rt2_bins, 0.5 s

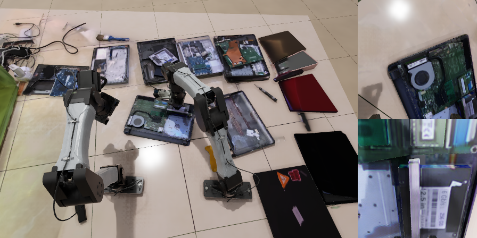R 380 -1 69, -1 -2 -100, 99 -16 -1, 24. L 250 266 208, 40 3 -92, 83 -43 35, 59. Camera -163 -34 882, 50 2 -87, 5 -100 0

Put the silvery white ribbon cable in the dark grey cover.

0 127 128 122 128 129 130 191 128 128 128 128 128 128 90
